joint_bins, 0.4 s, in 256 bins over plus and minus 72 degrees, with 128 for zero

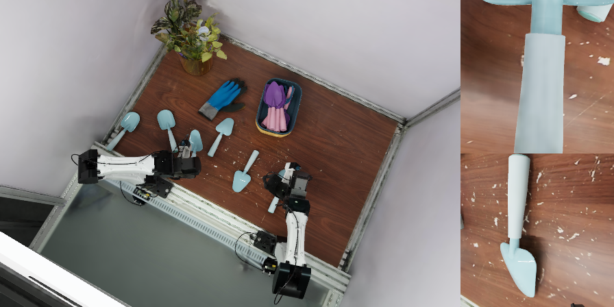R joints 16 64 39 -38 -31 30, 217 -148 120, 22 60 -77, -3 -79 -62, 43. L joints -57 54 36 -56 -7 -81, 115 158 90, 23 -18 -96, 37 -89 26, 24. Camera -36 -100 1482, 20 10 -97, 46 -89 0

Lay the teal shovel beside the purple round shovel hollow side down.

126 131 119 160 103 147 137 138 119 120 152 145 136 46
